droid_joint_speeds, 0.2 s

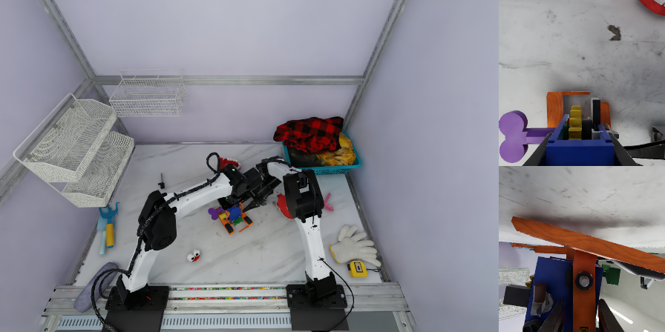R joints 18 136 101 -80 -60 57, 312 -48 79, -48 75 -45, -82 -57 -7, 31. L joints -51 127 113 -76 -24 -84, 325 9 108, 31 25 -92, 56 -83 -4, 47. Camera -105 -70 883, 62 -1 -79, -1 -100 1

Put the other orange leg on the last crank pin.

[0.00, 0.01, 0.01, 0.00, 0.00, 0.01, 0.67, 0.00, 0.00, 0.00, 0.00, 0.00, 0.00, 0.98]
